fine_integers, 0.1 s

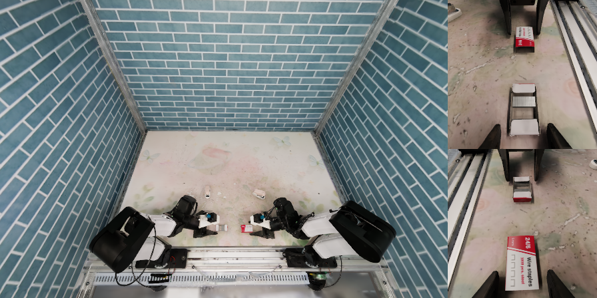R 118 -75 15, 0 84 -54, 100 -1 -1, 48. L 121 93 16, -1 -83 -56, -100 1 1, 47. Camera -133 65 884, 63 -1 -77, -1 -100 1
11813,-7545,1487,-16283,-16053,-8760,4828,12112,9286,1593,16268,-16265,8510,4713

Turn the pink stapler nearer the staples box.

11819,-7657,2484,-16266,-16042,-8770,4828,12116,9421,2565,16265,-16286,8516,4818
